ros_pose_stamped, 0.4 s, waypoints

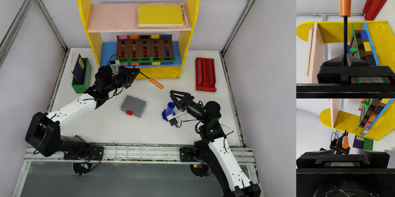R 209 -141 283, 62 79 4, 23 -13 -97, 50. L 337 25 290, 64 -76 -13, -8 10 -99, 6. Camera -198 -24 969, 49 -1 -87, 1 -100 1
right_pose: {position: {x: 0.2091, y: -0.1407, z: 0.2835}, orientation: {x: -0.679, y: 0.138, z: -0.322, w: 0.645}}
right_gripper: {position: 0.0502}
left_pose: {position: {x: 0.3368, y: 0.0252, z: 0.2902}, orientation: {x: -0.257, y: 0.707, z: -0.619, w: 0.226}}
left_gripper: {position: 0.0061}

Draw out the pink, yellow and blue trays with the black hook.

right_pose: {position: {x: 0.2328, y: -0.1086, z: 0.2851}, orientation: {x: -0.679, y: 0.137, z: -0.324, w: 0.644}}
right_gripper: {position: 0.0498}
left_pose: {position: {x: 0.3370, y: 0.0254, z: 0.2902}, orientation: {x: -0.257, y: 0.707, z: -0.619, w: 0.226}}
left_gripper: {position: 0.0001}
